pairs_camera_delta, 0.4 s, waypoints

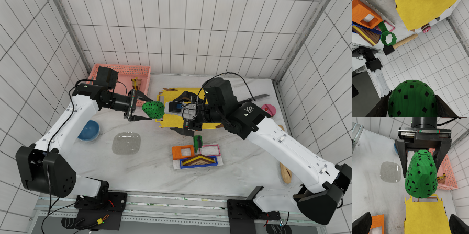R -1 -9 654, -79 1 61, 9 -99 14, 91. L -92 -27 718, 89 20 40, 16 -98 12, 63. Camera 856, 1 -56 -83

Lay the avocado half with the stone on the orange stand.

R: position x=-3 y=-17 z=-9 rotation rx=+3.0 ry=-0.7 rz=+3.0 grip=+1 | L: position x=+3 y=-7 z=-16 rotation rx=+2.0 ry=+1.3 rz=-1.3 grip=-41
